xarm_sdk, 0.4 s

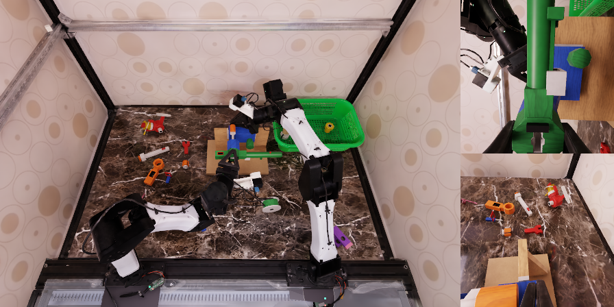R 487 -27 210, 12 86 -50, 99 -10 6, 0. L 336 -23 208, 97 -25 2, 2 0 -100, 42. Camera -89 -15 912, 53 0 -85, 0 -100 0
right.set_servo_cartesian([486.7, -27.1, 209.6, 173.6, -60.0, 89.5])
right.set_gripper_position(0)
left.set_servo_cartesian([336.3, -23.0, 208.4, -89.1, 0.0, -104.6])
left.set_gripper_position(394)

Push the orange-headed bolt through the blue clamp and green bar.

right.set_servo_cartesian([473.1, -26.1, 209.5, 173.8, -60.4, 89.8])
left.set_servo_cartesian([336.3, -22.7, 208.5, -89.1, -0.1, -104.5])
left.set_gripper_position(0)
